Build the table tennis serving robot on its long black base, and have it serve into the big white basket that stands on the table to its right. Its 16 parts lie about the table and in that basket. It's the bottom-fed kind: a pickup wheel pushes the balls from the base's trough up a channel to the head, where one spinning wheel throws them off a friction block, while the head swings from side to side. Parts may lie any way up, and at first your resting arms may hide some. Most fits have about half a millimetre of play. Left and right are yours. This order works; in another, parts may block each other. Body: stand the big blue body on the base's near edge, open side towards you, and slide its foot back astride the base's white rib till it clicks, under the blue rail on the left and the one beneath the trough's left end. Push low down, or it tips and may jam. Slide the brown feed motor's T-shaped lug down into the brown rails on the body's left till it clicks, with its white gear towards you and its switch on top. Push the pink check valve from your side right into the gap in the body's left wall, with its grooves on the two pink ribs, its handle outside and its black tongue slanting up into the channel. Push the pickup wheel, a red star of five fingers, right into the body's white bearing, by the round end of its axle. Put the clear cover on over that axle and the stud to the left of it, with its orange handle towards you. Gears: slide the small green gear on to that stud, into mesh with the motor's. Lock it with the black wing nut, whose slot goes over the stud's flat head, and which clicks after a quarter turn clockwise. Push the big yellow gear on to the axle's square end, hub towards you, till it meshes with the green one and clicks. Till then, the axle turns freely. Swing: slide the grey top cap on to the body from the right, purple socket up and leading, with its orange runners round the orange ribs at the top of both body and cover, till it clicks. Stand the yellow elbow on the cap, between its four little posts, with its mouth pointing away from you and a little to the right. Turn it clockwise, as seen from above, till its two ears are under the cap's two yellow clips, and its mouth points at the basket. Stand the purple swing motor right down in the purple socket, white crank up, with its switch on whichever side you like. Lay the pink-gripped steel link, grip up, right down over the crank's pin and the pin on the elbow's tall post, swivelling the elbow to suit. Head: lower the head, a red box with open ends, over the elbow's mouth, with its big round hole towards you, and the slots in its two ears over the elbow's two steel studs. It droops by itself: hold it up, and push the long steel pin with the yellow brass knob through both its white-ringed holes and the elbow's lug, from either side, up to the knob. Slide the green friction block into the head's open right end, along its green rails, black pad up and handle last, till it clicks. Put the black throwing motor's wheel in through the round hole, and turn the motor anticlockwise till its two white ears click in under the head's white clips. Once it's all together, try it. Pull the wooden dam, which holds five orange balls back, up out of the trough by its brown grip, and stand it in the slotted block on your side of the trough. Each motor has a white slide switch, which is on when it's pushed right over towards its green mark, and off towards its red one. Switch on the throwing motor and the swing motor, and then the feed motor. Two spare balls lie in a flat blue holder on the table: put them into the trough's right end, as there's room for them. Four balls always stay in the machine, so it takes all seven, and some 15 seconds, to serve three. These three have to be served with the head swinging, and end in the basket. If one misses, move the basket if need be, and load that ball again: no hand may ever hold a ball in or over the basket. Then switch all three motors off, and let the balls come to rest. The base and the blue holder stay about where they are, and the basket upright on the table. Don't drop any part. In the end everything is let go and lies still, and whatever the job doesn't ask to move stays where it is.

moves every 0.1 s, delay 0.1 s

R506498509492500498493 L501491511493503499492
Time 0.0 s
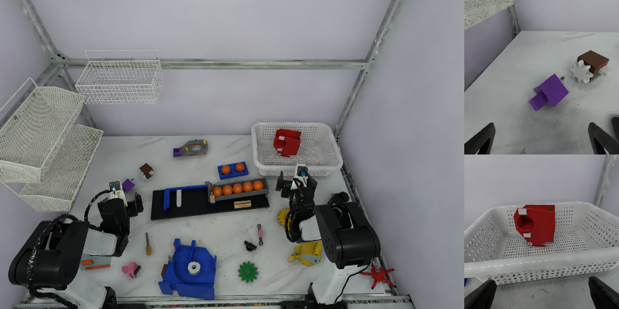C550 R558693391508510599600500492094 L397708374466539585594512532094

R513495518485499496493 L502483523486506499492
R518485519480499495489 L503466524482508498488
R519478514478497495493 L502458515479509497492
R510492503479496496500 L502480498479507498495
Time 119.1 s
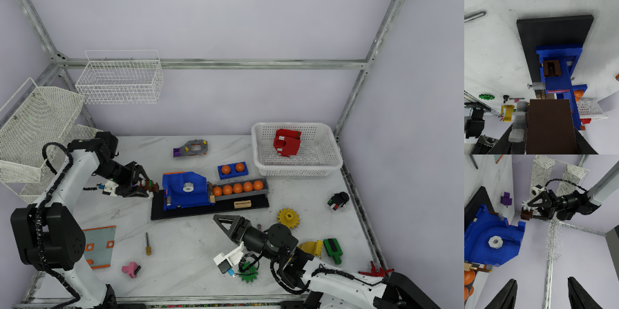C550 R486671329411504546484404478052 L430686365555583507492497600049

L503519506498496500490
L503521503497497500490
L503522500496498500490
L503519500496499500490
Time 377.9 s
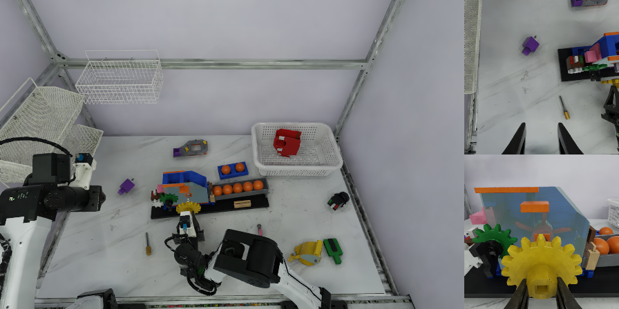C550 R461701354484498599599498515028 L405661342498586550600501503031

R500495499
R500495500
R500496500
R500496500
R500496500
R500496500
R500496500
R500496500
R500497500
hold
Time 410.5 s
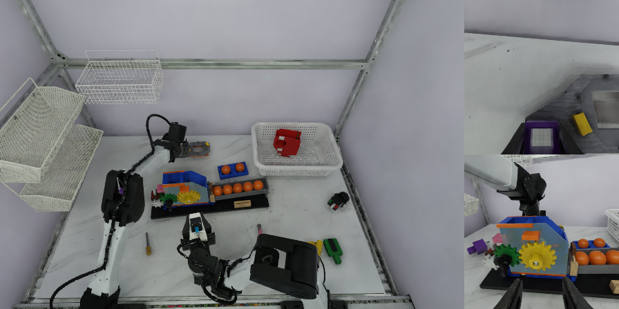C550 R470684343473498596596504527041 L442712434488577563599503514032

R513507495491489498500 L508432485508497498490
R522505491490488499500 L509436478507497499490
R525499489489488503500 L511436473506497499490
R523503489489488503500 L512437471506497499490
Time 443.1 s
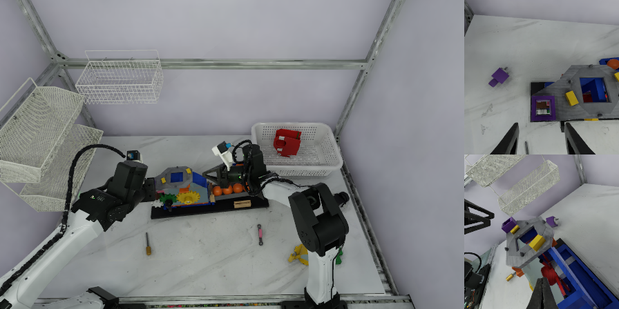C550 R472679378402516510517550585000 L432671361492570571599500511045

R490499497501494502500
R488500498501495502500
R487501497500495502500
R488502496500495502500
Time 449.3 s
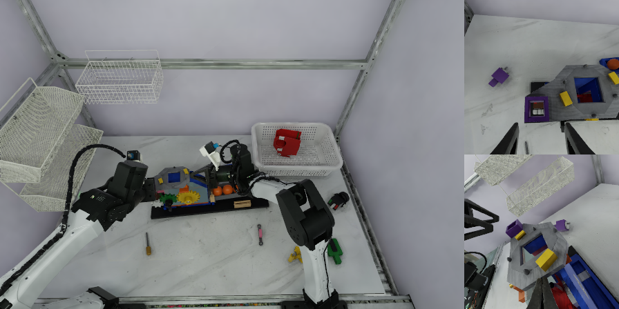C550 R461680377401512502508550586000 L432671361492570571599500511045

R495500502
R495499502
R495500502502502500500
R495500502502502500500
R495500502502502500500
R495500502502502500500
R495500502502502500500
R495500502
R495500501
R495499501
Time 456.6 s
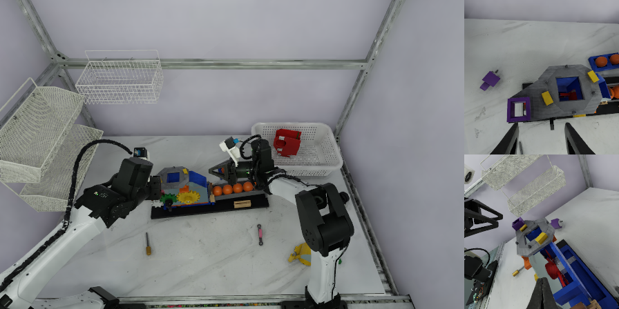C550 R482672380401513508513550586000 L440667362500571570600499501046

R532489510497511493500 L537504505495519501500
R532496512495514491500 L541505505496520501505
R534499516495517490500 L545503505497522500505
R530499516496516491500 L541500505498520500500
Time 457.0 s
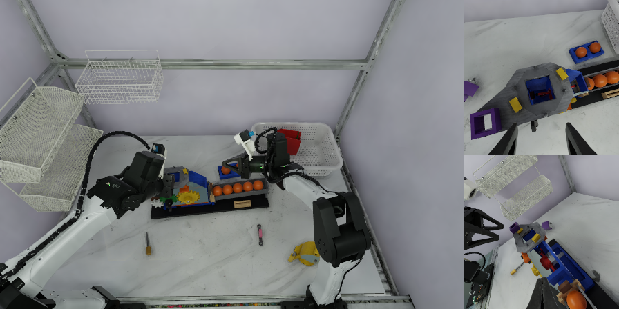C550 R493667382404519519526550582000 L452669364512575565599499483050

R533496515497517490500 L543499505499520499500
R535495514497517489500 L546499505500521498500
R532495513498516490500 L543498505501520498500
R536493511498517489500 L545499504501521498500
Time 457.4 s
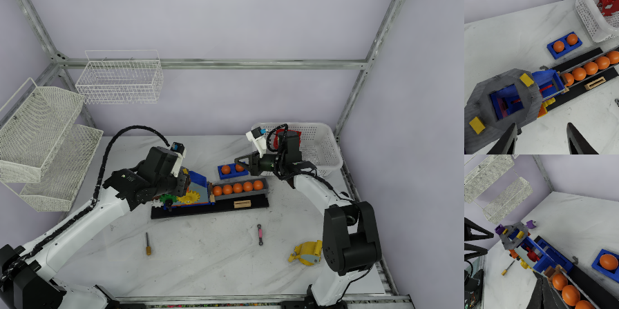C550 R503666385410528533543550575000 L464671365523577559594498465050

R538493509498517488500 L547499504501522497500
R535493507498515489500 L544497503502520497500
R538492505498516488500 L546498501502521497505
R540494502497516488500 L548499499502522496505
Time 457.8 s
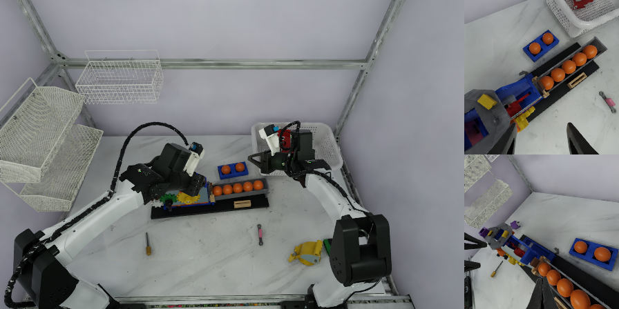C550 R513664386418537544557547568000 L475672366533578553587497451051

R537495501497515489500 L544498499502520496500
R540494498497515488500 L546499498503521496500
R541495495496516487500 L547500497503522496500
R538496494496514487500 L544498497503520495500
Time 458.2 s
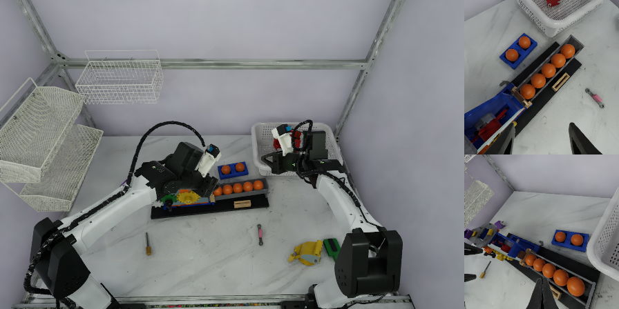C550 R526662384431547554572542555000 L488674365544578545576495435054

R540495490496514487500 L545500495503521495500
R541496487495514487500 L545500493503521495500
R539497486495514487500 L544499493503520495500
R539497483494514487500 L545500491503521494500
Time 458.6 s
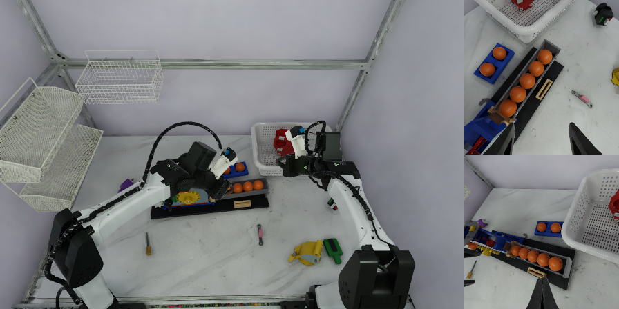C550 R536661379442556560582536545000 L499676364552577538564494424054

R539497480494513486500 L544501489503521494500
R539498480494513487500 L543501489503521494500
R539498476493513486500 L543502487503521494506
R537498473492513486500 L542502486503521493506
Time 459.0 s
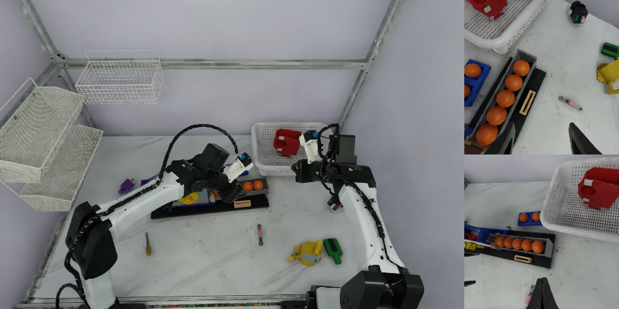C550 R549660371459565563591527531000 L512679360560575527548492413057

R537498471492512486500 L541502485503521493500
R536499468492512486500 L541503484503521493500
R535500466491512487500 L541503483504522492500
R534500465490512487500 L541503481504522492500
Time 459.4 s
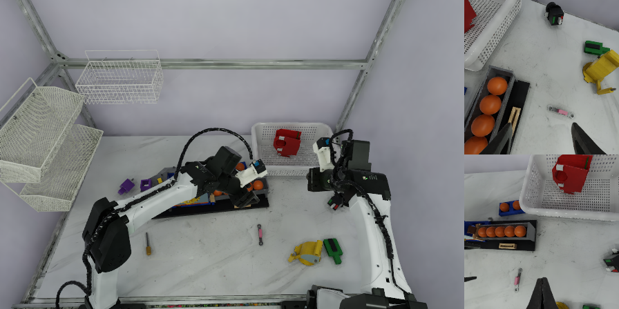C550 R558659362472573563596519520000 L521682357566573518534492406059

R525500477492508490500 L530500485503517493500
R523500475492508490500 L529500484503516493500
R523501471491508489500 L530501483503517492500
R527500464490510488500 L535503481503519491500
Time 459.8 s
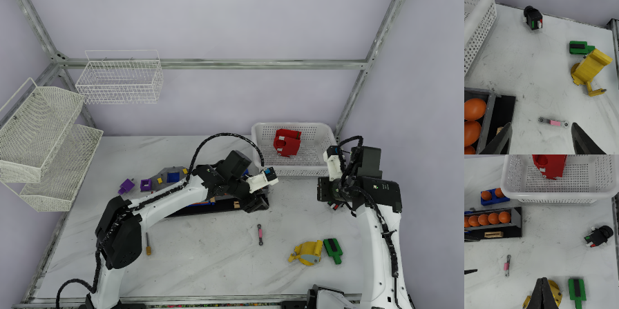C550 R566659352486579559599510510000 L530685352571570508518492402059

R521498473492508491500 L529502484502516493500
R515499486494505494500 L530505479502518492500
R509501497496503496500 L533505476502520491500
R507501502497502497500 L531504477502519491500
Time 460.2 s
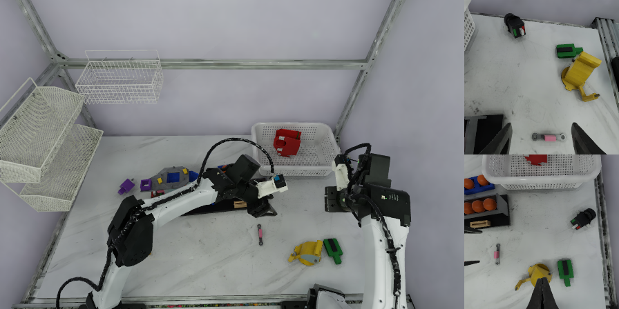C550 R570659344494583556600504505000 L538688348574567498504493400059

R506500504498502498500 L534508472502521491500
R506500504498501498500 L533509469502523490500
R506500504498501498500 L529505473502520490500
R505500505 L529508470502521489500
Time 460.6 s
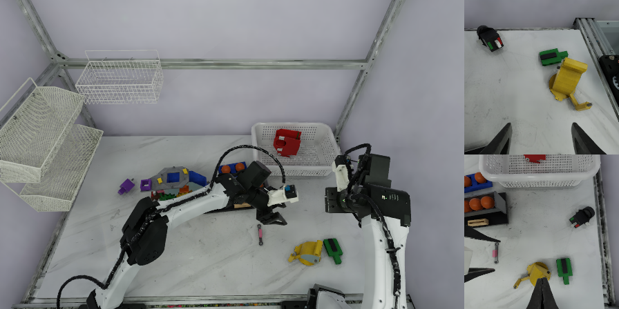C550 R570659344494583555600503505000 L547693340576563486486494401059

R505499505 L529508468502521489500
R505499505 L529507470502520489500
R505499505 L527508472501517490500
R506499505 L522507475501514492500
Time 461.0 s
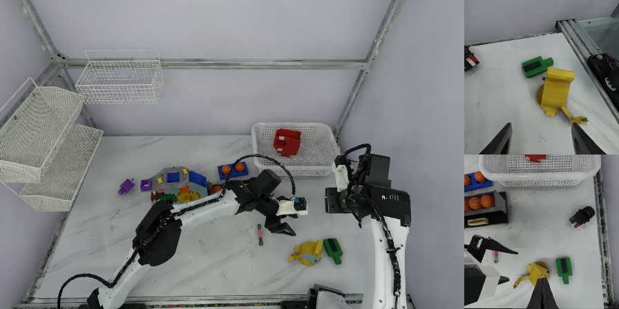C550 R570659344494583555600503505000 L554696334577559476473497404059

R506499505 L519505480500511493500
R505499505 L516503484500509493500
R504499504 L514502486500508494500
R504499504 L512502487500507495500
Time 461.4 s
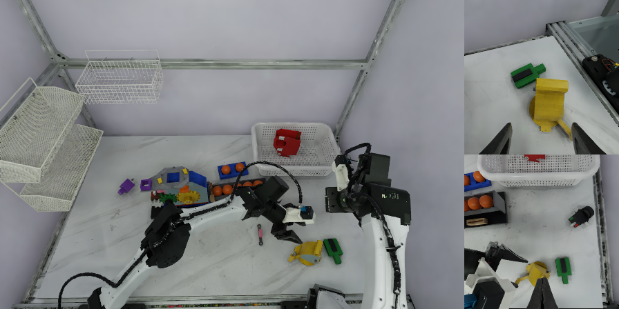C550 R570659344495584555600503505000 L559699329577557471466498406059

R504500504 L511501488500507495500
R504500504 L510502487499507495500
R504500504 L509503487499507495500
R504500504 L509503487499506496500
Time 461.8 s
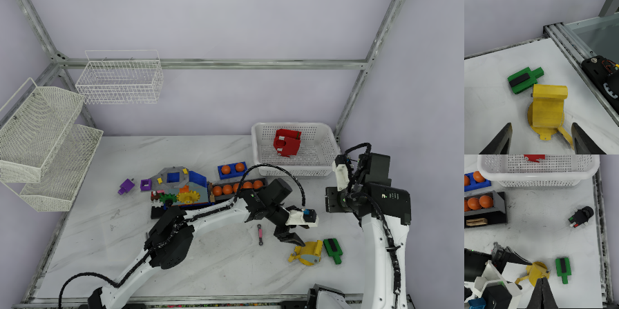C550 R570659344495583555600503505000 L562700328577555469463499407059

R504500504 L508502489499506496500
R503499503 L506499491500505496500
R502499502 L504498492499505496500
L503498493499504497500
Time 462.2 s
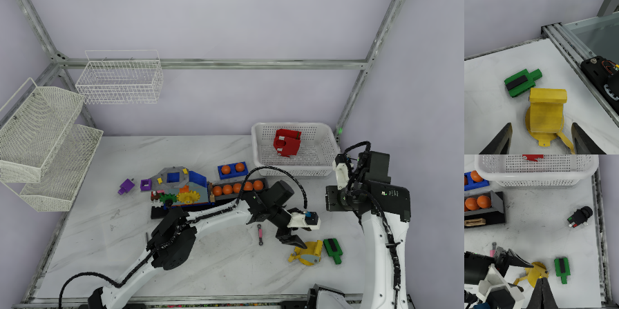C550 R571659345496584554600502504000 L563701326577555468462500408059

L503498493499504497500
L503499493499504497500
L503499493499504497500
L503499493499504497500
L503499493499504497500
L503499493499504497500
L502499494499504497500
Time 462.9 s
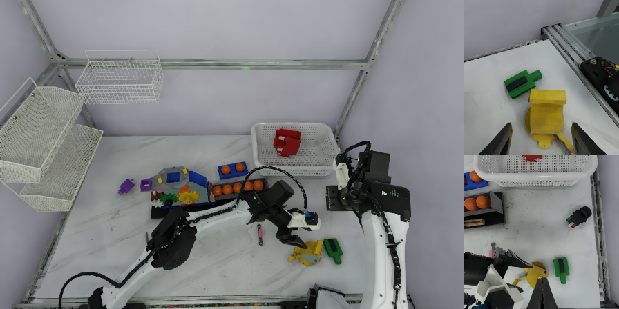C550 R571659345496584554600502504000 L563701326578554467461500408059

L501500495500503498500
L500500497
hold
hold
